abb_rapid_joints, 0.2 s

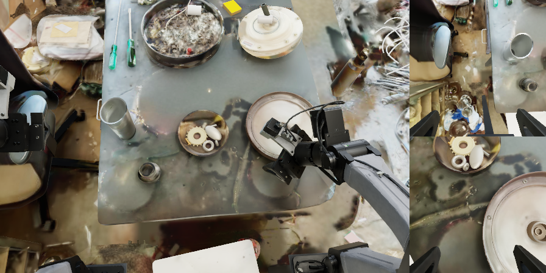R joints 9 77 44 -31 -26 -40, 281 -184 85, 30 51 -81, 82 -56 -4, 88. L joints 13 78 98 -83 6 12, 282 357 296, 45 0 -89, -1 -100 -1, 92. Camera 6 10 885, 39 -2 -92, -5 -100 0
T_ROB_R: MoveAbsJ [9.1,77.5,44.3,-30.9,-26.0,-39.8], vmax, fine, tool0;
T_ROB_R: g_MoveTo 88.3;
T_ROB_L: MoveAbsJ [12.5,77.5,97.8,-83.0,6.3,11.8], vmax, fine, tool0;
T_ROB_L: g_MoveTo 91.8;

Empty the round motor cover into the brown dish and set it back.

T_ROB_R: MoveAbsJ [2.3,72.7,55.0,-46.4,-30.6,-46.5], vmax, fine, tool0;
T_ROB_R: g_MoveTo 91.9;
T_ROB_L: g_MoveTo 92.0;
